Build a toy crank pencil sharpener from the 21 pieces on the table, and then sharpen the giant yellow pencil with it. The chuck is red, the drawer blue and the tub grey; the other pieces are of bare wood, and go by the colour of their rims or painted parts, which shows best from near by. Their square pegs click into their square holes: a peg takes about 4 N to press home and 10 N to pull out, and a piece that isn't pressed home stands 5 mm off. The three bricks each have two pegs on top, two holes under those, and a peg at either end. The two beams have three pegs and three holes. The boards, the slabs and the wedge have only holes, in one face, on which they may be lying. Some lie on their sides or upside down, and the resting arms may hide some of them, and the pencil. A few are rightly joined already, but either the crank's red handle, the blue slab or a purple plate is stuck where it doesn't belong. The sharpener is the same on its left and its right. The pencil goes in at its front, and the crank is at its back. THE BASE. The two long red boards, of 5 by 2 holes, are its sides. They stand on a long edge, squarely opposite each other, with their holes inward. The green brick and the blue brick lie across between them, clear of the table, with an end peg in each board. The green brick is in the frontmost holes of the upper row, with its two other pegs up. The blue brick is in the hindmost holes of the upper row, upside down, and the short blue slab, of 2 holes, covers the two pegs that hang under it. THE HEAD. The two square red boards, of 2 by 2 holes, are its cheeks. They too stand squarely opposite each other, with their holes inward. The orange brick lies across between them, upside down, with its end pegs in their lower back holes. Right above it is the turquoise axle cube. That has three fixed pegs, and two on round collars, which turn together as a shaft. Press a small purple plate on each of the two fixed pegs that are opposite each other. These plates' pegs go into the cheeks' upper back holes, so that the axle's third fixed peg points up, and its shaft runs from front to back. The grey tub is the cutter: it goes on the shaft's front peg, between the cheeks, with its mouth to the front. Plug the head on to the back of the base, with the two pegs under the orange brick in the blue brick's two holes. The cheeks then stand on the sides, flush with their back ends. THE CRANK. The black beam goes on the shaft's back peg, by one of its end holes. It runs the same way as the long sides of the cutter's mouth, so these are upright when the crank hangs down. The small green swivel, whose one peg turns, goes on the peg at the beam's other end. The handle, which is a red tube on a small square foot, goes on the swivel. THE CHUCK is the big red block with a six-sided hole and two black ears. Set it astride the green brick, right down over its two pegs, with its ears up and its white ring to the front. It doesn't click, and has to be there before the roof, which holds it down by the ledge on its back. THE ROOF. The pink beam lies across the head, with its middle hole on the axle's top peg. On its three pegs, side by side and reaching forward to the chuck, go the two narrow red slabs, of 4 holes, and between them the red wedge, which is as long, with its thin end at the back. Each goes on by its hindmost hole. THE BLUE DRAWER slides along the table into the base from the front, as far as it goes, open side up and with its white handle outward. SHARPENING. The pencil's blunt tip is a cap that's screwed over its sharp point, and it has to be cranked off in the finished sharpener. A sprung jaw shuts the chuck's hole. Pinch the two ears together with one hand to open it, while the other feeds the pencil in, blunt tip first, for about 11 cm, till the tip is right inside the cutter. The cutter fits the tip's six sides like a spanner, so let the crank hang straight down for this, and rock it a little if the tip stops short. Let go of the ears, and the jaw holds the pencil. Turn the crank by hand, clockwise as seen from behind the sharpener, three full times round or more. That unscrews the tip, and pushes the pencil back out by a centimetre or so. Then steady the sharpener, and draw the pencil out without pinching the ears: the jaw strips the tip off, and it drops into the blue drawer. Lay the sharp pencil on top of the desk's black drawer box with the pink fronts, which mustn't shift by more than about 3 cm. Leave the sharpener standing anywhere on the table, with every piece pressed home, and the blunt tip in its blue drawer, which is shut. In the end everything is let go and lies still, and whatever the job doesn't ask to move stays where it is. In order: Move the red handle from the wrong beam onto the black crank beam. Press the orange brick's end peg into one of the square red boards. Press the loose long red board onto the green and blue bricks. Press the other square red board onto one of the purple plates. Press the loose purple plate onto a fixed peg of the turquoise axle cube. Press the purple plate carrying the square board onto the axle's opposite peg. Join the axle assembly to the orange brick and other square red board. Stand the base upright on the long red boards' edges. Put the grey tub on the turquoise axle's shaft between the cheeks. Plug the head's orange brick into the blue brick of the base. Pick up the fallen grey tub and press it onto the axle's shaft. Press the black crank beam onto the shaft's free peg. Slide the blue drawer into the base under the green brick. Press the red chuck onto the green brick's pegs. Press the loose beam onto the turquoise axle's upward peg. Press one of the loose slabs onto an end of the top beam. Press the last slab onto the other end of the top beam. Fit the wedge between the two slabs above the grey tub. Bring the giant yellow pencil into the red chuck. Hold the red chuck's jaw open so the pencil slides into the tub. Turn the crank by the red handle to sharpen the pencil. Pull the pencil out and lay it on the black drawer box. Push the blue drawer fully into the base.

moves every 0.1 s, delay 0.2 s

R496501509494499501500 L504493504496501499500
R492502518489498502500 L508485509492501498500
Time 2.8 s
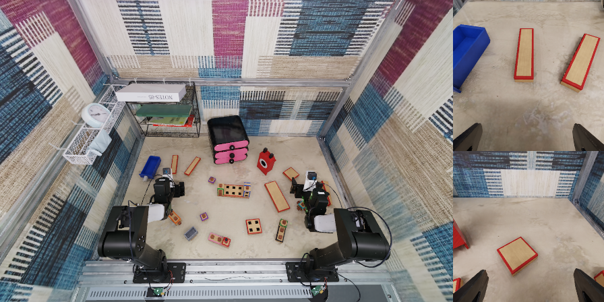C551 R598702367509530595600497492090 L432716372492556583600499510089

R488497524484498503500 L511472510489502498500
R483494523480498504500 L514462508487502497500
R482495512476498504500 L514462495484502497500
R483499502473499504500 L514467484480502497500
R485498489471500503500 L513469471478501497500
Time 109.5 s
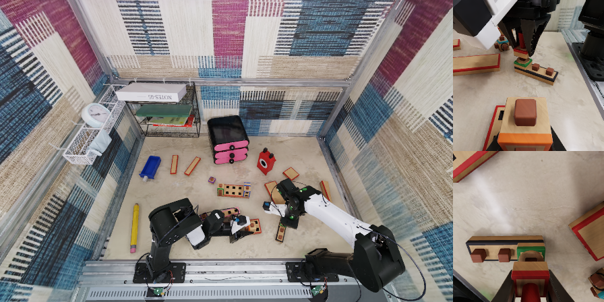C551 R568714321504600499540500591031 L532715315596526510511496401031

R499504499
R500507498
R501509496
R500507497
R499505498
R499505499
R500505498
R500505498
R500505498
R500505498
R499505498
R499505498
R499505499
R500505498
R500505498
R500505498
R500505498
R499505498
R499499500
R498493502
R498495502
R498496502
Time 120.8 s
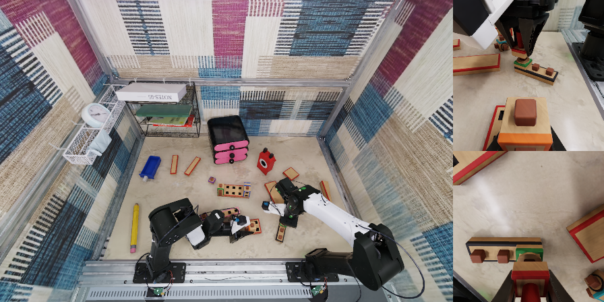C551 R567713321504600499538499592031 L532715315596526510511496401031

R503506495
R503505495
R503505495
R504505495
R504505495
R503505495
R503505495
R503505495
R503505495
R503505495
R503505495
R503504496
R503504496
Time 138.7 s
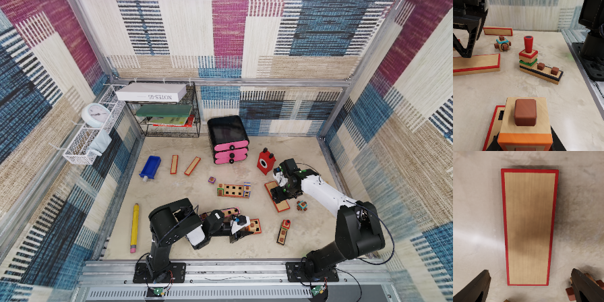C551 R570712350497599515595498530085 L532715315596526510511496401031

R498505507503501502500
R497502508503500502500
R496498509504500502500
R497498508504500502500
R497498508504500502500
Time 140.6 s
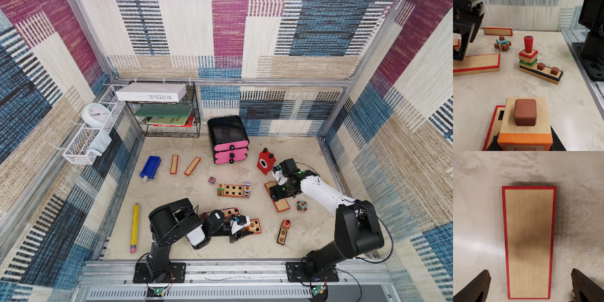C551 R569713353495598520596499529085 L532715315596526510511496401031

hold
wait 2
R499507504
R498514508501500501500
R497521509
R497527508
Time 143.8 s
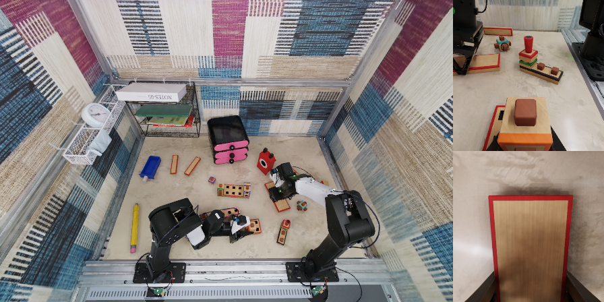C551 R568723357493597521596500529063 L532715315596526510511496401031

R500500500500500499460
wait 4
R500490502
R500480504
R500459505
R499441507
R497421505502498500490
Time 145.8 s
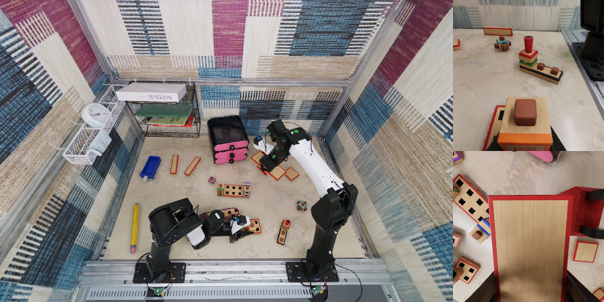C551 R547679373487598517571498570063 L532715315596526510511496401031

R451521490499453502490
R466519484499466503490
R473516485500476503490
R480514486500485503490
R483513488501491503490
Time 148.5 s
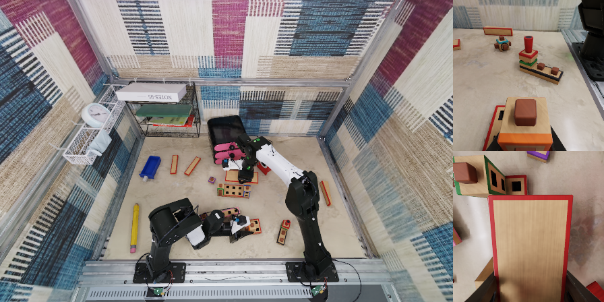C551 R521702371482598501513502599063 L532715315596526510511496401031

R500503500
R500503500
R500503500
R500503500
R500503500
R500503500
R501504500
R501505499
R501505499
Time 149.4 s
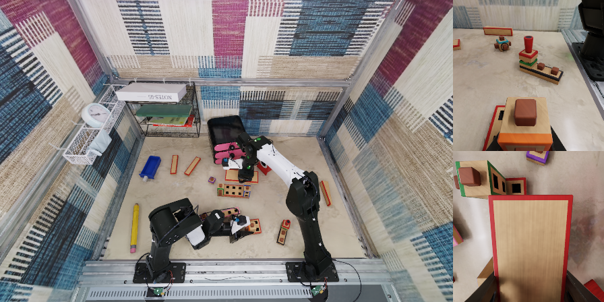C551 R521701372481598501513501599063 L532715315596526510511496401031

R500505500
R500505500
R499500498500499500490
R497491495501499502490
R496487494501498503490
R497487494501498503490
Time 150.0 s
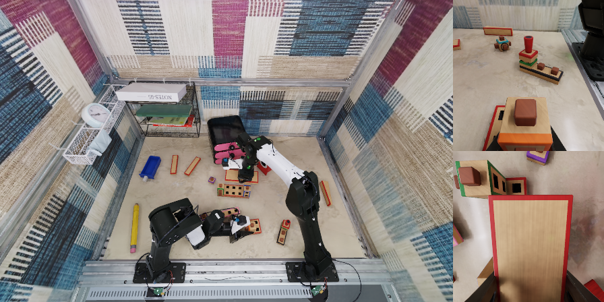C551 R521701372482598501513501599063 L532715315596526510511496401031

R498487495501499503490
R499487496501499503490
R499488497501499503490
R499488497501499503490
R499487497502499503490
R499487497502499503490
R499488498502499503490
R499488498502499503490
R499488498502499503490
R499488498502499503490
R499487498502499503490
R499489498502499502490
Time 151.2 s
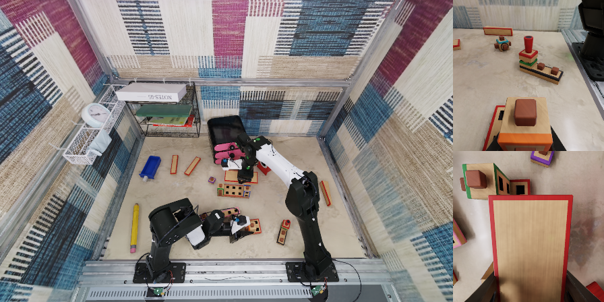C551 R520701371481598500512502599063 L532715315596526510511496401031

R500493498
R500497498
R500499498
R500499498
R500499498
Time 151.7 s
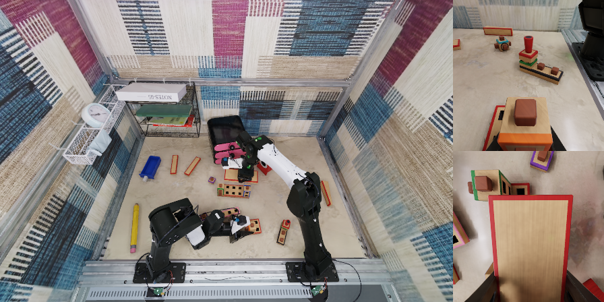C551 R520698370479598502512501599063 L532715315596526510511496401031

R500499498
R500499498
R500499498
hold
hold
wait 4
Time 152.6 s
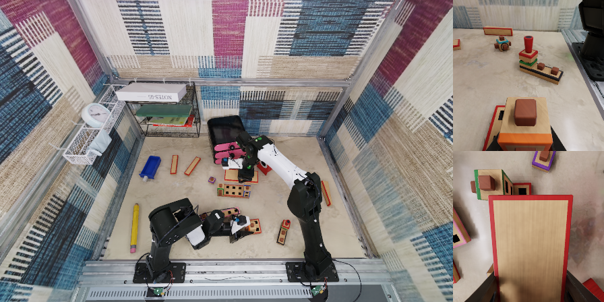C551 R520697370479598501511501599063 L532715315596526510511496401031

R495500497
R491501493
R487500490499500501490
R486500490
R486499491
R487499492500502502490
R488500492
R489501494
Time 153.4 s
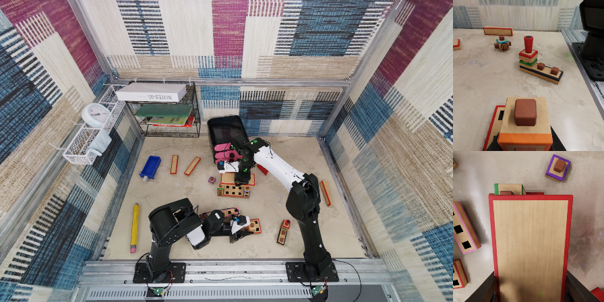C551 R515698365479598500508502600063 L532715315596526510511496401031

R492501498
R495501501
R498500503
R499500503
R500500502
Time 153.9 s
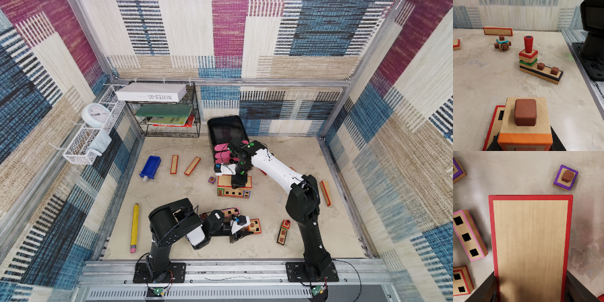C551 R512698363478598500508502600063 L532715315596526510511496401031

R500500502
R500500502
R499500502
R499500502
R500500502
R500500502
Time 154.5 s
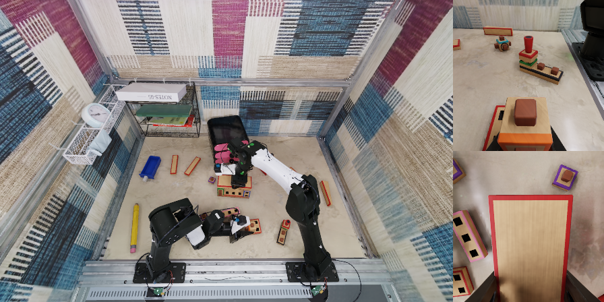C551 R512698363478598500509502600063 L532715315596526510511496401031

hold
R500499502
R500502502
R500505503
R500507502
R500507503
R500507503
R499506504
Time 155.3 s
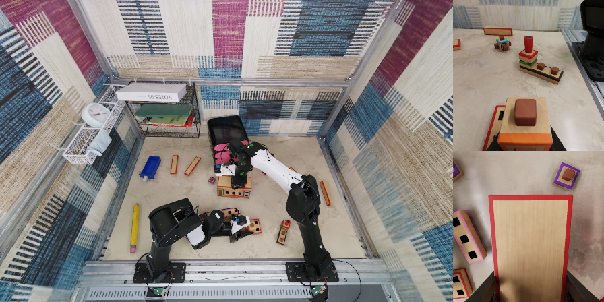C551 R512700362478598499509503600063 L532715315596526510511496401031

R500504503
R500503503
R500503503
R500503503
R500503503
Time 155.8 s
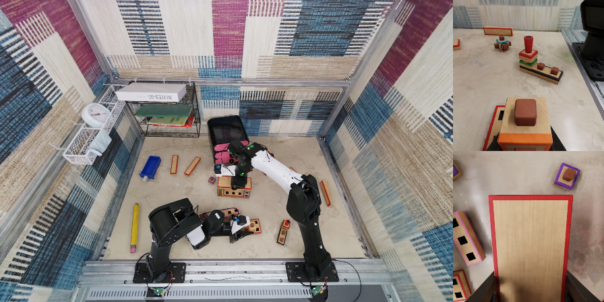C551 R511701363478597500509502600063 L532715315596526510511496401031

R500503503
R500503503
R500503503
R500502502
R500502502
R500503502
R501503502
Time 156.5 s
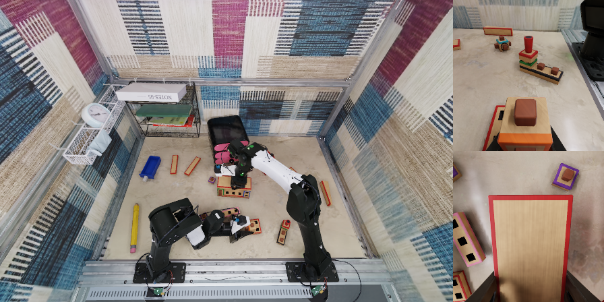C551 R511701363477597500510502600063 L532715315596526510511496401031

R501503502
R501503502
R501503502
R501502502
R502501502
R502501502
R503501502
R503501502
R503502502
R503502502
R504502502
R504502502
R505503503
R505503502
R504504501
R503505499
R504506498
R503504497
R502500497
R502499497
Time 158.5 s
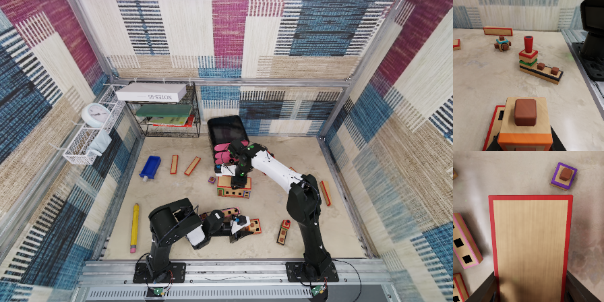C551 R512702363477597501510502599063 L532715315596526510511496401031

R503499498
R503499499
R503499499
R502499498
R502499499
R502499499
R502499499
R502499499
R502499499
R502499499
R502499500
R502499499
R502499499
R505509497498499496490
R509520495496499494490
R512530493495499491490
R516539490493499488490
R519548488491499485490
R523556486490499483490
R522554486490499483490
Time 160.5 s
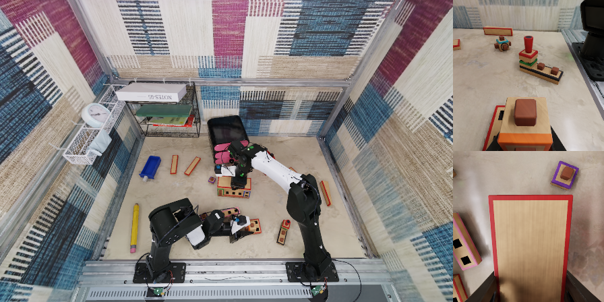C551 R512703363477597501510502599063 L532715315596526510511496401031

R522552485489500484490
R522552486489500484490
R522552486489500484490
R516537489492500488490
R511523492494500493490
R505509495497500497490
R499495498499500501490
R500496498
R500497498
R500497498
R500497498
R500497498
R500497498
R500497498
R500497498
R500497499
R499497500
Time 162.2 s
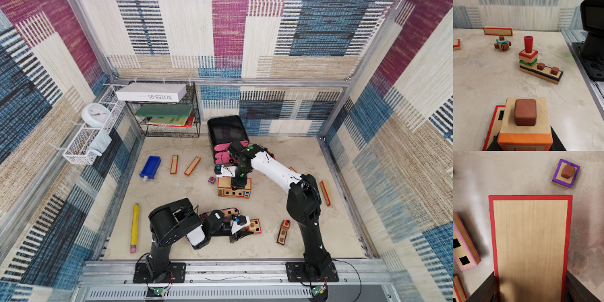C551 R512703363478597501510501599063 L532715315596526510511496401031

R498498501
R498498502
R497498502
R497498502
R502512500499499497490
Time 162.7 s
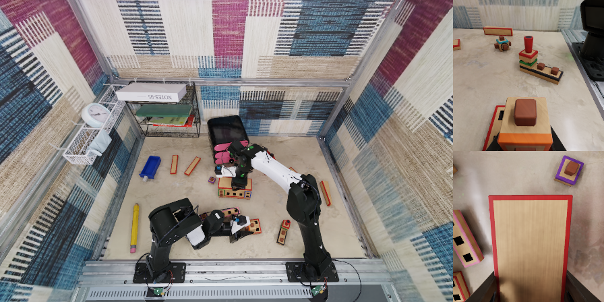C551 R512703362479598500510503599063 L532715315596526510511496401031

R507525497497499493490
R512538494494499490490
R517551492492499486490
R522563489490499482490
R527576486487499478490
R526574486487499479490
R526573486488499479490
R525572486489500480490
R525572486489500480490
R517552491492500486490
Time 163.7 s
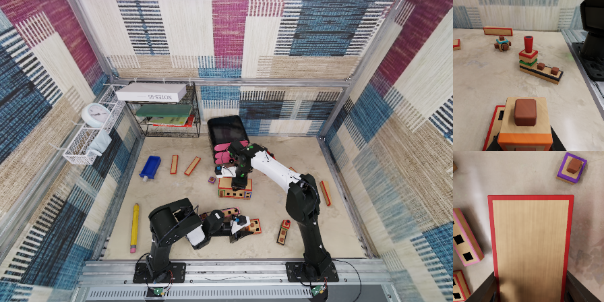C551 R513704362480598498510504599063 L532715315596526510511496401031

R508531496496500492490
R500513500499500498490
R492494504503500503490
R493495504503500503490
R494497504502500502490
R494497503502500502490
R494497503502500502490
R494499503
R494499503
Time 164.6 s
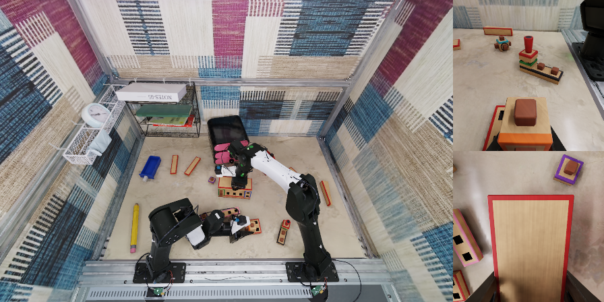C551 R512703363479598499510503599063 L532715315596526510511496401031

R494499503
R494499503
R494499503
R495499503
R494499502
R494499503
R495499503
R494499503
R496499502 L502491501
R498500501501500501490 L504481503
R498500501 L505462504
R499500500500500500490 L506446505
R499500500500500500523 L490446496499505501490
R499500500500500500523 L472458486496509504490
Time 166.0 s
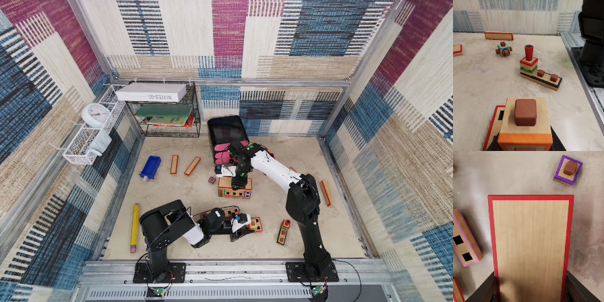C551 R512703363479598499510503599063 L533707316596525510511497401031

R498500502501500501521 L450495472492516506490
R498501501 L437524461490522506490
R499502501 L440535476486512510490
R499502501 L451521497484500512490
R501495501 L464492518487487512490
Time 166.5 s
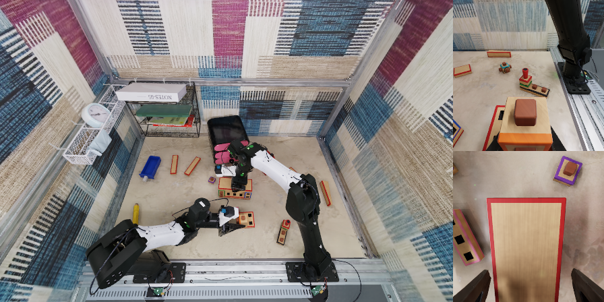C551 R512702363479598499510503599085 L519694314597523502503495400031

R503487501 L468483529488479514490
R505481501 L465481531487473518490
R506478501 L458486530485468521490
R508478499 L446489522483464523490
R510477499 L437490515483461524490
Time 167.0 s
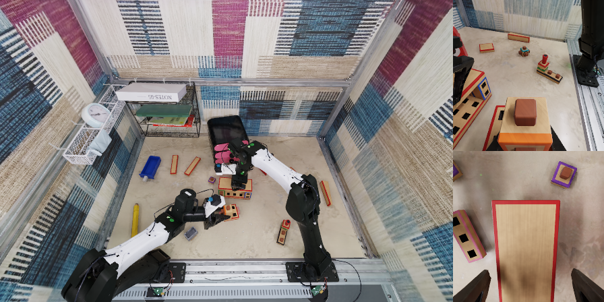C551 R512699363478598500510502599085 L505687324592535519525488404031

R510479498501496498500 L425489507483459526490
R508480497502492498500 L417488501483458527490
R504487493509477495500 L419492511481458527490
R500494490516462492500 L424497521480459527490
R499501488522451489500 L447511542480468522490
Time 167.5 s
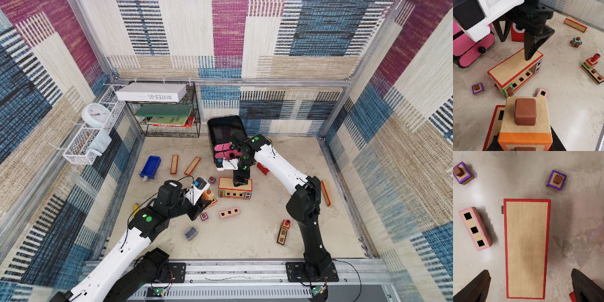C551 R513688363477597501506500600085 L482674333564557552568491427031

R495502486525445488500 L466525558480475518490
R494504492524449489500 L480530555484483512490
R495507500523456491500 L486522547491488508490
R498513506517470493460 L489507533498492504490
R499517507513480495460 L493496529502494502490
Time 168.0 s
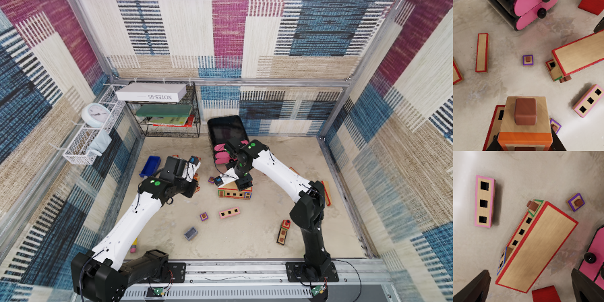C551 R511687355484598510452483586085 L467682352527582551590497456031

R499516508509489497460 L495494520503495501490
R498515507507493498461 L496495511502496501490
R498509506506496499469 L496495506501497500490
R498505505505497499490 L496495504
R499502503504498499500 L496494504
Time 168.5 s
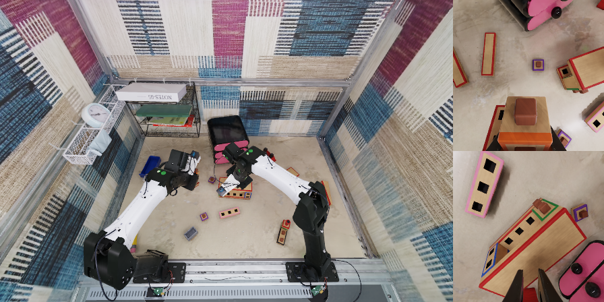C551 R511693355486598516435479573010 L466684359523583551591499460031

R499501502504498499500 L497494504
R500502502503498499500 L497494504
R500502502503498499500 L497495504
R500502502503499499500 L497496504
R500502502503499499500 L497496504
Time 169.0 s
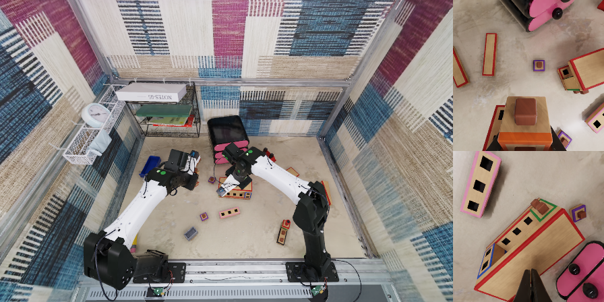C551 R511693356486598517434478572003 L466683359523583551592499460031

R500502502503499499500 L497496504
R500502502503499499500 L497496503
R500502501503499499500 L497495503
R501502502503499499500 L497496503
R501502501 L497497502
R501502501 L497498502
R501503501 L497498502
R501503500 L497498502
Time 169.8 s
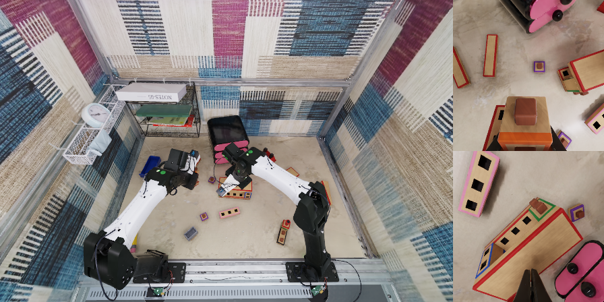C551 R511693356486597518434477571003 L466683360523582552592499460031

R501503500 L498498502
R501503500 L498498501
R501502500 L498498501
R501502500 L498498501
R501502500 L498497501
R501502500 L498497501
R501503500 L498498501
R501502501 L498499501
L498499501
L498499501
L498499501
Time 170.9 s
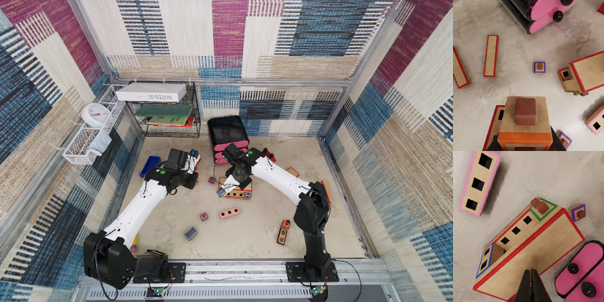C551 R511693356486597519433477571003 L465682360523582552592499461031

R499491502 L498499500
R498481502 L498499500
R503466507501507500540 L498499500
R511460510500513500540 L498499500
R531473519499532500540 L498499500
R549490528498550500540 L498500500
R564503535498563503534 L498500500
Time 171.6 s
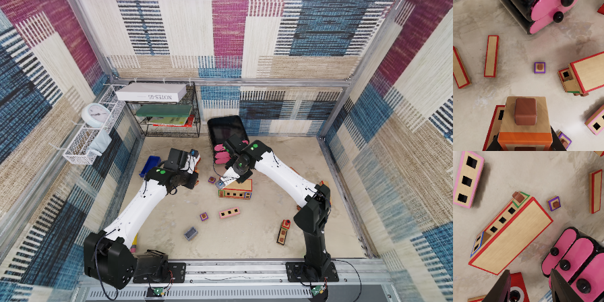C551 R510678359481594527438467572047 L465682360523582552592499461031

R569499538502570506515 L498501499
R568493535507572511500
R564487536512573514500
R567490535514573516500
R570493536515573517500
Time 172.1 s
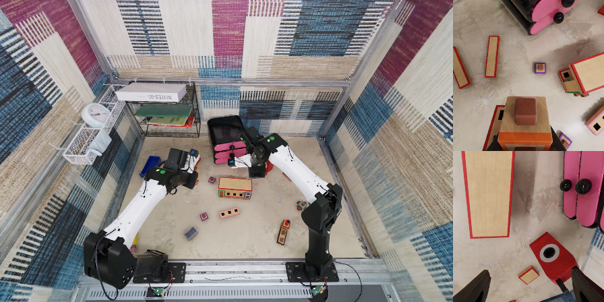C551 R534677370501594534504466594085 L465682361523582552592499461031

R576502535512569515500
R579507535509565513500
R577521533497547509500
R573535531485530507500
R563554525472510509500
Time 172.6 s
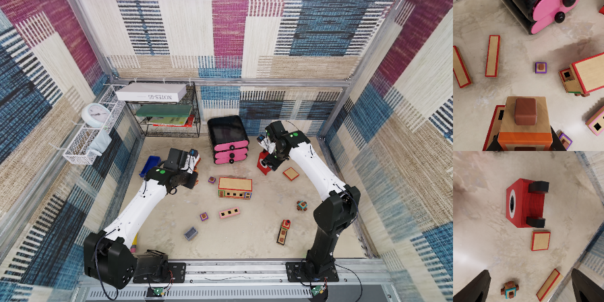C551 R565675380519591537575462554085 L465682360523582552592499462031

R555570514463496512500
R539574500466489514500
R525570491472487515500
R508559486481489512500
R497552490489492509500
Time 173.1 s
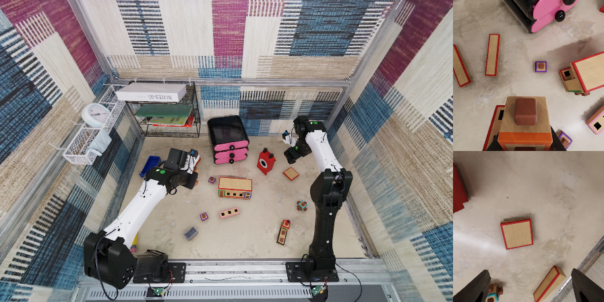C551 R594694391513599508587485547085 L465682360522583552592499462031

R494545494493495506500
R496537499497497504500
R498522505
R498515504
R499509504
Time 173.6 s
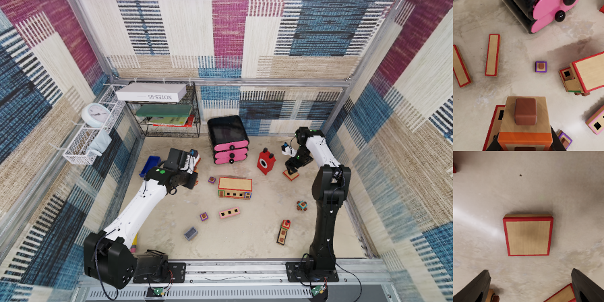C551 R595710387505600495584498555085 L465682360522583552592499462031

R499508501
R499508499
R499508499
R499508498
R499508498
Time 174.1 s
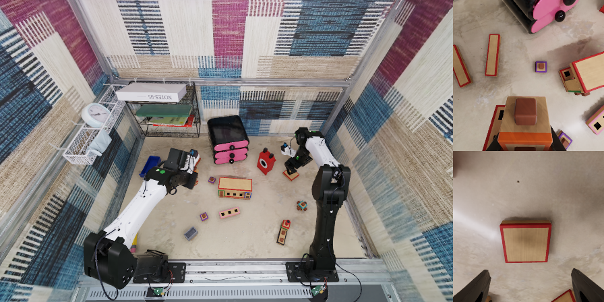C551 R595711388504600498583498555085 L465682360522583552592499462031

R499508498
R499508498
R499508498
R499508498
R500508498
R500508498
R500507498
R500507498
R500514499
R500521499499500501500
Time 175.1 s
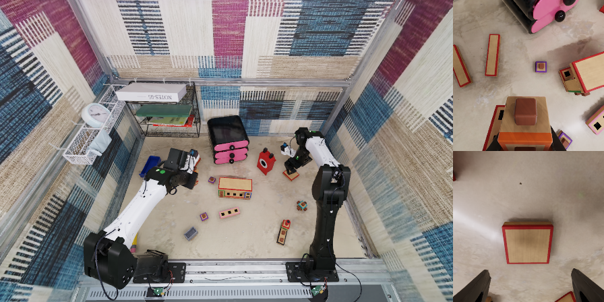C551 R594711388503600498583499555085 L465682360522583552592499462031

R500526500
R500527501
R500523505
R500522505
R501519504
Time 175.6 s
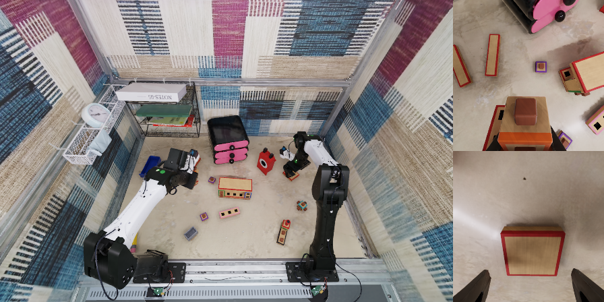C551 R594718387502600496583500556085 L465682360522583552592499462031

R501517503
R501514502
R500512501
R500511500
R501510499
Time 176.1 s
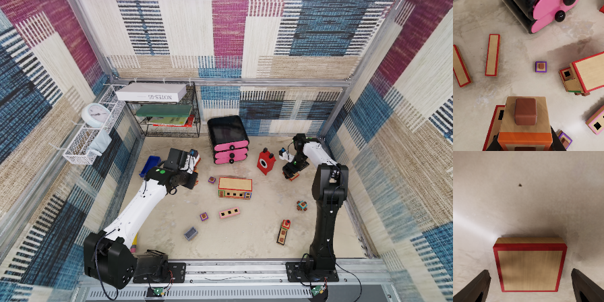C551 R594721388502600499583499556085 L465682360522583552592499462031

R501510499
R501510498
R500510498
R500510498
R501510498
R501510498
R501510498
R500510498
R501510498
R501510498
R501510498
R500510498
R500510498
R500508498
R501506499
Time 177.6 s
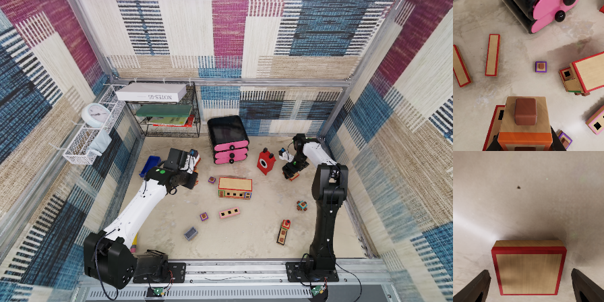C551 R594722388502600499583499556085 L465682360522583552592499462031

R500505499
R500505499
R500504499
R501504499
R501504499
R500504499
R500504499
R500504499
R500504499
R500504499
R500504499
R501503499
R500502499
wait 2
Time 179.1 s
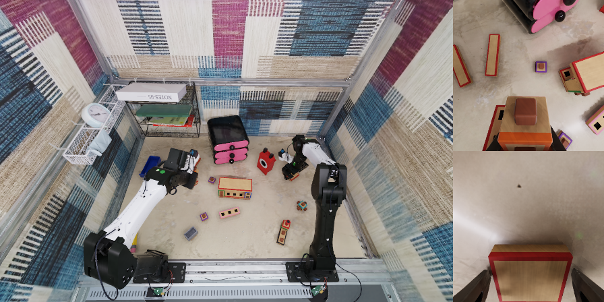C551 R594724388502600497583500556085 L465682360522583552592499462031

R500500500500500500460
R501500500500500500460
R500500500500500500460
R500500500500500500460
R500500500500500500460
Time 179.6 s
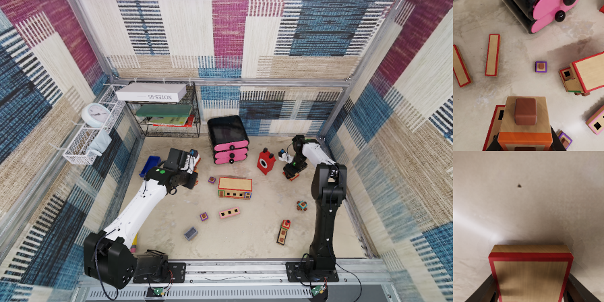C551 R594724388502600497583500556063 L465682360522583552592499462031

R500500500500500500460
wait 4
R500492502 L484496499499493500490
R500483503 L469492497497486500490
R500467505 L445486490494476500490
R501453505 L431482481492469500490
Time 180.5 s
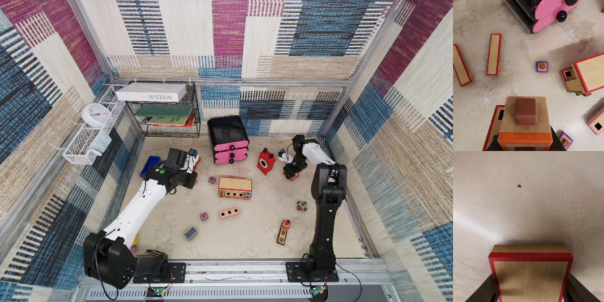C551 R594723388502600497583500556063 L463682361521583552593499464031

R497438501502501498490 L425480467490464500490
R493430493502503496490 L427480457489463500490
R483429487507508490490 L442484454489468499490
R473425485514513485490 L455489456490473499490
R463422484524519483490 L472495463491481499490
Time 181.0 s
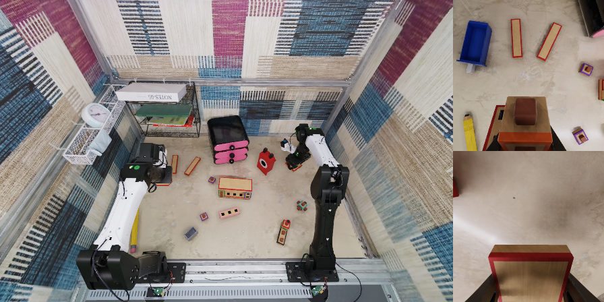C551 R593706392504600502584495555063 L434674356499586551600497507031

R461417486533524484490 L482497469492486499490
R471420479534524489490 L491499478494491499490
R481424476534523493490 L496499484496495500490
R494435462523516497490 L499500488498497500490
R502443452515510498490 L499499490
